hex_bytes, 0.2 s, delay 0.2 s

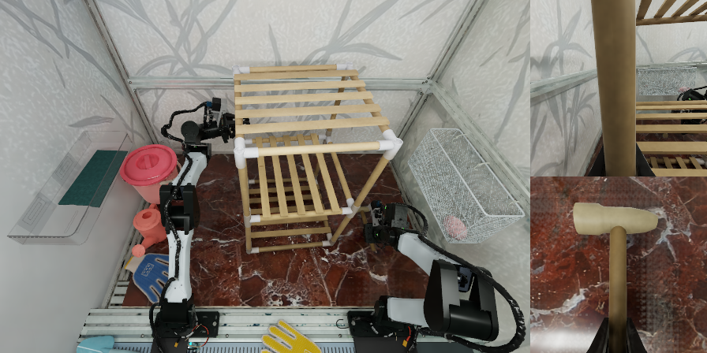R 399 849 422, -2 85 52, 100 1 2, 15. L -64 536 679, 97 -17 14, 15 2 -99, 16. Camera 893, 0 78 63, 100 -1 0

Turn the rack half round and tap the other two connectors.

7FD7FB80180480380EFFF800800800800800800FFF
